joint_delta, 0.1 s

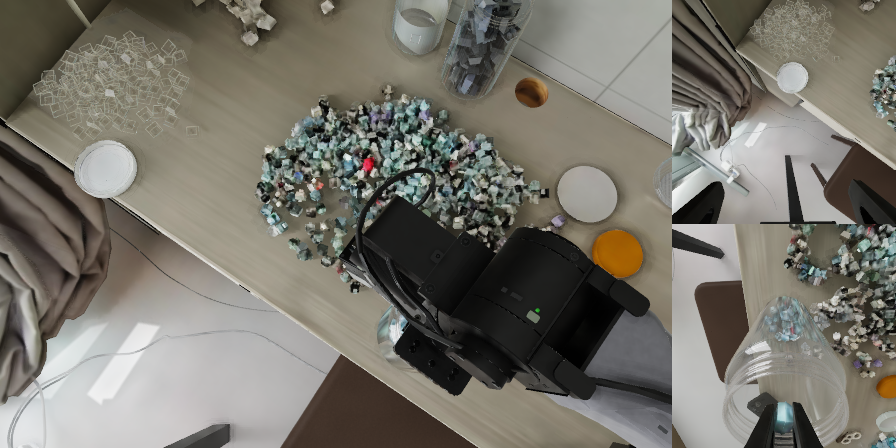R joints 49 92 95 -91 1 -3, 183 -97 204, 2 1 -100, 78 -62 0, 14. L joints 12 77 98 -83 8 10, 280 352 295, 46 -2 -89, 0 -100 2, 92. Camera 152 3 760, 25 0 -97, -4 -100 -1

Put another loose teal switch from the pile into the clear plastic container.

R500513481517503500497
